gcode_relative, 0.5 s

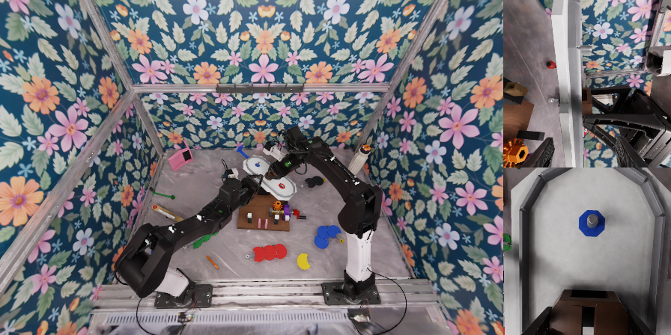R 413 -33 200, 16 54 -83, 73 -63 -27, 58. L 362 29 213, 75 -61 -25, 6 -31 95, 53. Camera -119 62 883, 64 -1 -77, -1 -100 0

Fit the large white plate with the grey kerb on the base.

T1 G91 G1 X0.2 Y0.2 Z-0.4 A0.0 B0.0 C0.0 S43.2
T2 G91 G1 X0.3 Y0.4 Z1.9 A-0.2 B-0.3 C0.0 S54.0
